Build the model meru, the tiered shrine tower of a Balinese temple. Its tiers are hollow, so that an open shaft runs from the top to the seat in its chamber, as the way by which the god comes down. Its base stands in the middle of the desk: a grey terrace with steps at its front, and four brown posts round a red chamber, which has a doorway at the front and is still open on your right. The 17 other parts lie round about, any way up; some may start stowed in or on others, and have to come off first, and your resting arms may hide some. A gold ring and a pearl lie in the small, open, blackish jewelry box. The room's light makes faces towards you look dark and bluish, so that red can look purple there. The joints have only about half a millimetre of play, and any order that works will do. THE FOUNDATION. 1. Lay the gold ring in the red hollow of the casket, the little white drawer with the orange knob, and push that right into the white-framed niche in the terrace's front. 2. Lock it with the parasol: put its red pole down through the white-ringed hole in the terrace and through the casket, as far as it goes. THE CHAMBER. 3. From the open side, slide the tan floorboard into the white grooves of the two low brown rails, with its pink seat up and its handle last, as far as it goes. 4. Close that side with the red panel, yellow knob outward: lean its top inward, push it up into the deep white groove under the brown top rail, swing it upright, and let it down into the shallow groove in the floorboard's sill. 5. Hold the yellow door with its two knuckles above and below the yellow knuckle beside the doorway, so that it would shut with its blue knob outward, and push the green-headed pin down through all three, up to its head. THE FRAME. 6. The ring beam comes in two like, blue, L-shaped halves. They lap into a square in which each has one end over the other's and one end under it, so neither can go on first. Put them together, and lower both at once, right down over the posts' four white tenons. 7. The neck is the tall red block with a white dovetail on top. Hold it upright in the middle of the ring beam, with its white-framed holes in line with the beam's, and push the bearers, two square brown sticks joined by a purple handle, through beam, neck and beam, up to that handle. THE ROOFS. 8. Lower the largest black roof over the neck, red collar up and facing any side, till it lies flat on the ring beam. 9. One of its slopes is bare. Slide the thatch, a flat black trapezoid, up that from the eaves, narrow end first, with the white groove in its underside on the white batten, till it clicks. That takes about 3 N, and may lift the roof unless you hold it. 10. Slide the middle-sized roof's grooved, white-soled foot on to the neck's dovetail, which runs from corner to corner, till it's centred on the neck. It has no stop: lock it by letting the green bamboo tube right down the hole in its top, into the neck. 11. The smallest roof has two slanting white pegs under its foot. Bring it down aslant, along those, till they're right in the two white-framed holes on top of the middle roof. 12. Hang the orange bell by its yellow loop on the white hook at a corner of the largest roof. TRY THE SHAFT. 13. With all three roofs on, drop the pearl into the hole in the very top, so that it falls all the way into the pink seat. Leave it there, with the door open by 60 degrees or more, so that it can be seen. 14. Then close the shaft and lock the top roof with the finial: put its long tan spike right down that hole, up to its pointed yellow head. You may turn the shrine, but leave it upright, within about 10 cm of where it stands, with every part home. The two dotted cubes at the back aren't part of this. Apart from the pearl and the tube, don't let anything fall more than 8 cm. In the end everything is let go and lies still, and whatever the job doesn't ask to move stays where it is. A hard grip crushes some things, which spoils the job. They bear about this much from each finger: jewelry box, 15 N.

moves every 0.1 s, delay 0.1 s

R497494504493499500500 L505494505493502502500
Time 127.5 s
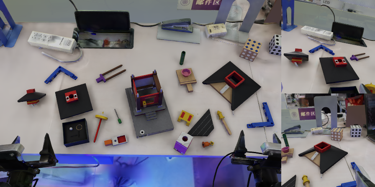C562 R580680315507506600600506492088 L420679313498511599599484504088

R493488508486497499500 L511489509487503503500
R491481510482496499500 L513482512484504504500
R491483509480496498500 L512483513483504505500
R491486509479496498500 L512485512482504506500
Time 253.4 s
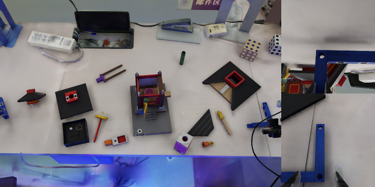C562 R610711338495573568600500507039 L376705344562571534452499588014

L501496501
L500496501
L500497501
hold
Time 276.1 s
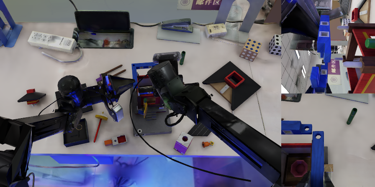C562 R515677357496570571600498508014 L493676356594500534500600500014

R500503500 L500504500
R501503500 L500503500
R501502499
hold
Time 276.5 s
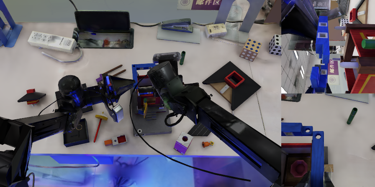C562 R515677357496570571600498508014 L493677356594502534498600499014

hold
hold
hold
hold
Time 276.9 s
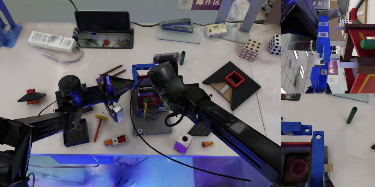C562 R515678357496571571600498508014 L493677356594502534498600499014

hold
R498500500 L501500499
R497500501 L502500499
R497500502 L502500498
R496500502 L502501498
R496500502 L502501498
R497500502 L502502498
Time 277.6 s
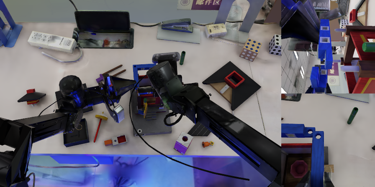C562 R515678358496570571600498508014 L494676355594502533498600499014

R497501502 L502501498
R497501502 L502501498
R497501502 L502501498
R497501502 L502501498
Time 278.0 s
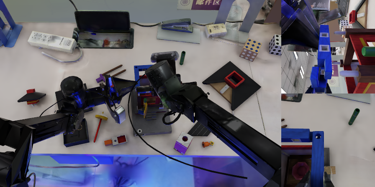C562 R514678359495570571600498508014 L495677354594502533498600499014

R497501501
hold
hold
hold
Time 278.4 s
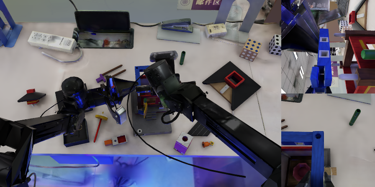C562 R513678359496570571600498508014 L495677354594503534498600499014

hold
hold
hold
hold
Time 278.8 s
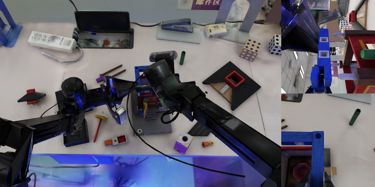C562 R513678359496571571600498508014 L495677354594502534498600499014

R500501500 L500501500
R501502500499500501490 L500503500501500499490
R501503501 L500504500
R500504500498499502490 L500506500500500499490
R500504500498499502490 L500506500500500499490
R500504500 L501506499
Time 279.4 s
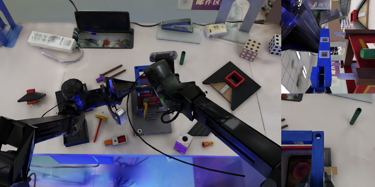C562 R513679359495571570600499508014 L495677354594500534499600502014

R500504500 L500505500
R500503500 L500504500
R500502500 L501503500
R500502500 L501503500
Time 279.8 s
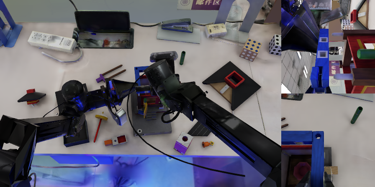C562 R513679359495572570600500508014 L495678354594500534499600502014

L500503500
L500503500
hold
hold
hold
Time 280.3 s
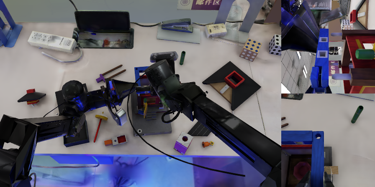C562 R513680359494572569600500508014 L495678354594500534499600502014

hold
R500502501499500500490 L500502500
R500503501 L500504500
R500504500 L500505499
R500504500 L500505499
R500504500 L500505500
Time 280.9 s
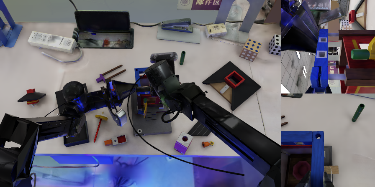C562 R513681359494573568600500509014 L495680354594500534499600501014

R500504501 L500505500
R500503501 L500503500
hold
hold
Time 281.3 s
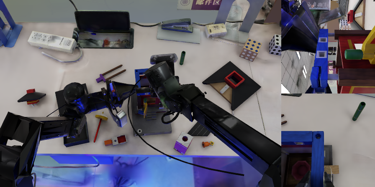C562 R513682359494573568600500508014 L495681354594500534499600502014

hold
R500502500500500501508 L500502499500500500508
R500503500 L500504500
R500504500 L500505500
R500504500 L499505500
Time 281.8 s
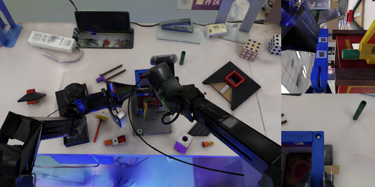C562 R513684359493573568600501509014 L495683354594500534499600502014

R500504500 L499505500
R500505501 L500505500
R500503501 L500503500
hold
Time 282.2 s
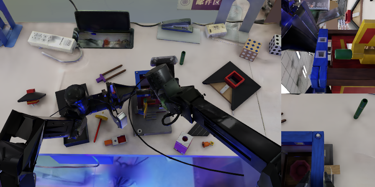C562 R513685359493573568600501509014 L495684354594500534500600502014

hold
hold
R500501500500500500514 L500499499500501500514
R500501500500500500506 L500498499500501500505
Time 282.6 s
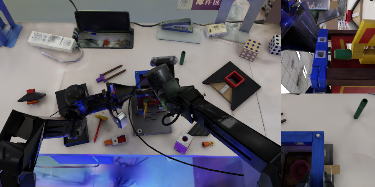C562 R513685359493572569600501508018 L495684354594500534500600502018

hold
hold
hold
hold
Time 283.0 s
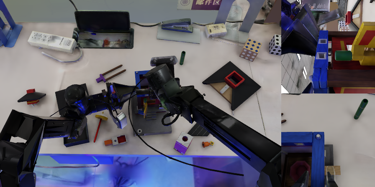C562 R513685359493572569600501508020 L495684353594500533500600502019

hold
hold
hold
hold
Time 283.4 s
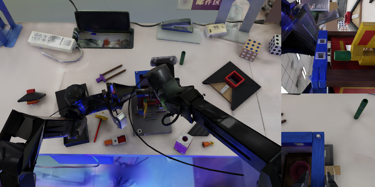C562 R513685359493572569600501508020 L495684353594500533499600502019

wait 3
R501490490 L494500499
R501481481 L489500497
R515480486498506500500 L485501495
R530485497498513501500 L485500493
R527492503499511501500 L491500494
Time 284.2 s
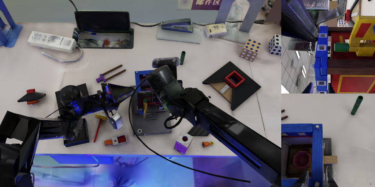C562 R518680354497575566600501503020 L490684352594500534499600501019

R527498505499512501500 L497499497
R529503507498514502500 L500500498
R531504508498514502500 L500500498
R532505507499514502500
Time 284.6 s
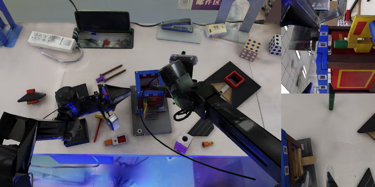C562 R529681356506578563599503486020 L489684352594500534499600501019

R534507506498515502500
R531506504498514502500
R531506503499515502504
R534508502499516502500
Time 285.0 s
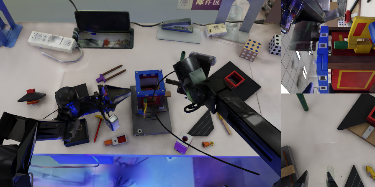C562 R540684357515580558595505469021 L489684352594500533500600502019

R531506502499514501500
R532505501499514501500
R534506500499516501500
R530506499499514501500
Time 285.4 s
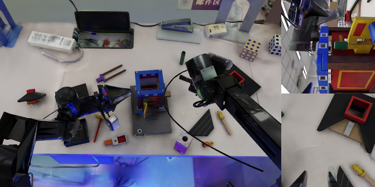C562 R553687357523582552587506451023 L489684352594500533500600502019

R531506498499514501507
R534508496498516501507
R530507497499514501500
R529508495499514500500
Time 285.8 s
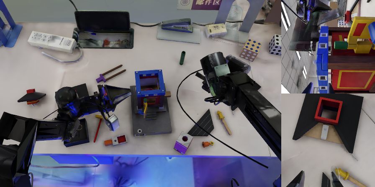C562 R565690355531584545577506436030 L489684352594500533500600502019

R533509493499516500500
R530507494499514500500
R530507493499515500506
R532508491499516500506
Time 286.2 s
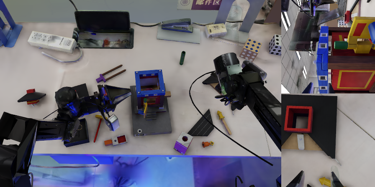C562 R575692353536585537564506424032 L489684352594500533500600502019

R528507492498514500500
R528507490499514499500
R531507488499516500500
R527505490499514499500
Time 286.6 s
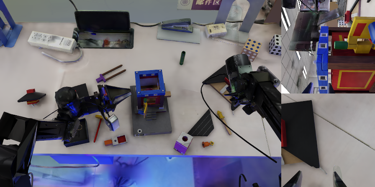C562 R586696348541587527548504412035 L489684352594500533500600502019

R527505488499514499500
R530508485499516500500
R527506486499514499500
R525506485499514499500
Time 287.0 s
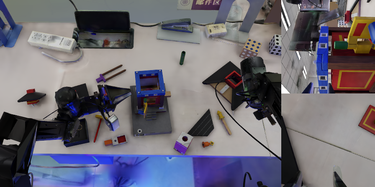C562 R596698343545588518531503405035 L489684352594500533500600502019

R528507482499516499500
R524506485499514499500
R524506484499514498500
R526507480498516499500
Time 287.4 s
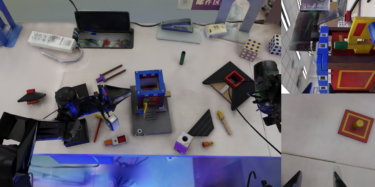C562 R604700338547588509514503401035 L489684352594500533500600502019

R524506482498514498500
R520506483498513498500
R519507484499512498500
R520507483498512498500
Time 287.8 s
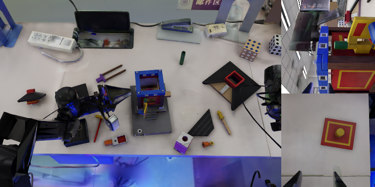C562 R612703331547588499496501400035 L489684352594500533500600502019

R516505486498509498500
R512505490499506498500
R510506493499504498500
R509506496500503498500
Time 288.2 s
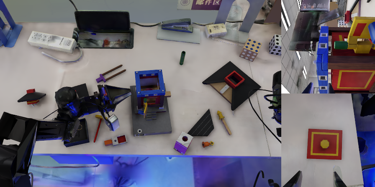C562 R616705327547588494487500401035 L489684352594500533500600502019

R509506497
R508505497499502498500
R508505497
R508505496499502498500
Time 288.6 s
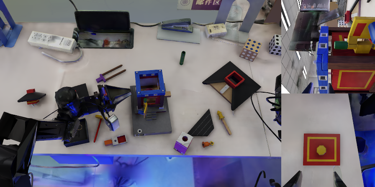C562 R618707326547588492484500401035 L489684352594500533500600502019

R507503497
R505501499
R503500500
R503500499
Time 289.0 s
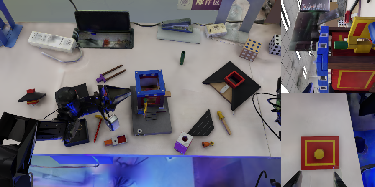C562 R619708325547588492483500401035 L489684352594500533500600502019

R503500499
R503500499
R502500500
hold
hold
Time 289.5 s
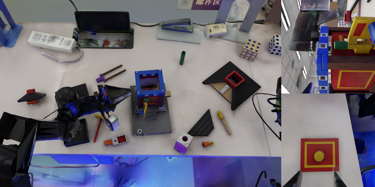C562 R620708325548587491483500401035 L489684352594500533500600502019

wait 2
R505507499
R509512499
R510513499
R507511500
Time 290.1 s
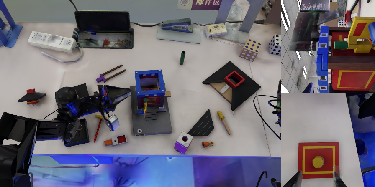C562 R622712325549587491482500402035 L489684352594500533500600502019

R505510500
R504508500
R504507500
R502505500
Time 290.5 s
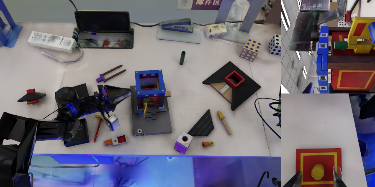C562 R624715324549587491482500402035 L489684352594500533500600502019

R502505500
R503506500
R503507499
R501505500
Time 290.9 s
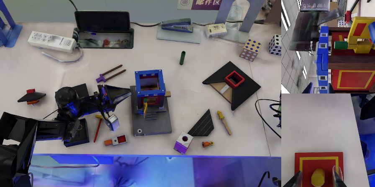C562 R625717324549587491482500402035 L489684352594500533500600502019

R500502501
R500501500500499500471
R499500500500499500471
R499500500500500500484
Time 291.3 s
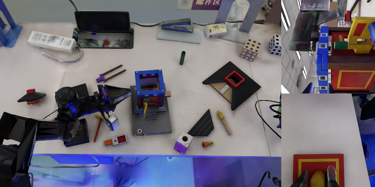C562 R625717324549587491483500401013 L489684352594500533500600502019

R500500500500500500494
R500500500500500500494
R500500500500500500494
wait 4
L489490497
L478481494
L480482495
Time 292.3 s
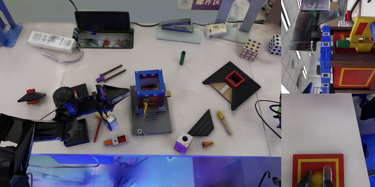C562 R625717324549587491483500401013 L485680351594499534500600503019

L485480497498499500500
L487474498496498500500
L486467498497498500500
L491481500497499500500
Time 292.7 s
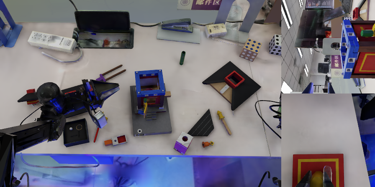C562 R625717324549587491483500401013 L479669350593499536500600502019

L500481503495498500500
L506475506494497500500
L508464509495495500500
L506477507496496500500
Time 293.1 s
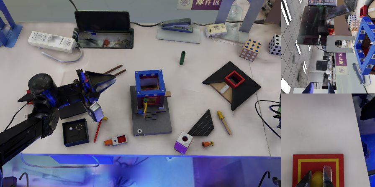C562 R625717324549587491483500401013 L480658351592500539500600499019

L511481507493493500500
L517478509491490500500
L518474509492489500500
R500489500 L521484510489487500500
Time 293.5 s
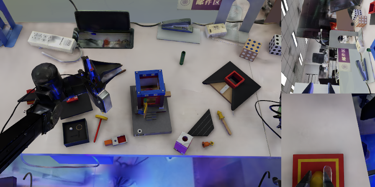C562 R625717324549587491483500401013 L486649353588503547501600492019

R500479500 L525493512487483500500
R493471508502499503490 L524499509488483501500
R486470515503498506490 L519503507490484502500
R482474517503497508490 L514504506491485502500
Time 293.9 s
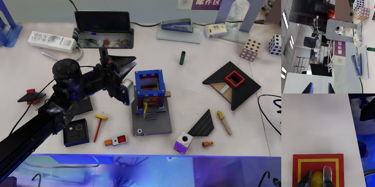C562 R624708327547588493484501401014 L495648356578512562502598478019

R476482518503497510490 L514506504493486501500
R472488521503497512490 L514509502493486502500
R469491524504497513490 L515511502493486502500
R467495523503497513490 L513512500494485503500
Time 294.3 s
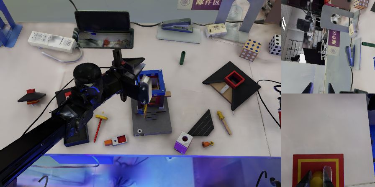C562 R615701336536593500488504401014 L501650356566519573504595471019

R465497522503497514490 L512513498495485503500
R465498522503497514490 L512514496496485503500
R464498521503497514490 L511516494497485503500
R463498520503497514490 L510518492498484503500
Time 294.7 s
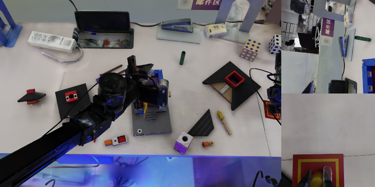C562 R603700345522597505492507401014 L507656354551526582506594467019

R462498519502497514490 L509519491499484503500
R462498517501497514490 L508525490500486503500
R462498515501497514490 L506531490501487503500
R461498515501497514490 L505534490501488503500
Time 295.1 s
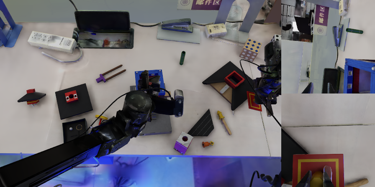C562 R590699352506600508495508400014 L510666349536529589506594467019

R474498510501498509490 L503520494501492501500
R473498508500498510490 L500519495502493500500
R468497509500498511490 L499525494502493499500
R460496512500498514490 L499536491502493501500
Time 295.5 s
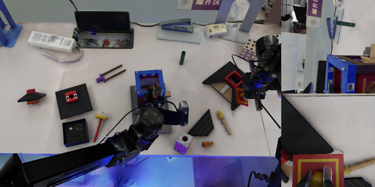C562 R580698356495600509497508400014 L511676346527529592507595468019

R471497507500498510490 L501522494502496500500
R472497505499498510490 L499513496502496499500
R467496507499498512490 L498512495502496499500
R457495508499497515490 L496520494501495501500
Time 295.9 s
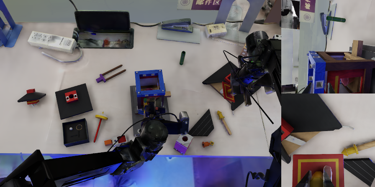C562 R569697359483598508499508400014 L511685343522528593507595470019

R455495506498497515490 L499513495
R456495504498497515490 L499503499
R457495503498497515490 L500498501
R457495502497497515490
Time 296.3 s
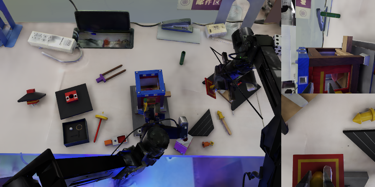C562 R554696362467594505502506400014 L511688342521528594507595470019

R456495501496497515490
R455496500496497515490
R457500498496497515490
R462503498496497513490
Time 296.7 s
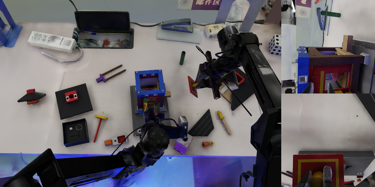C562 R539696362453588500506503400014 L510688342520528594507595470019

R468503499497498511490
R474502499498498510490
R480499499499499508490
R483499499499500506490
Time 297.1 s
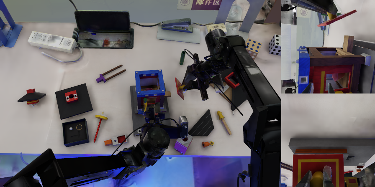C562 R531698362446584496508501400014 L510688342520528594507595470019

R484499499499500505490
R485498498499499505490
R486498498499499505490
R487498498499500504490
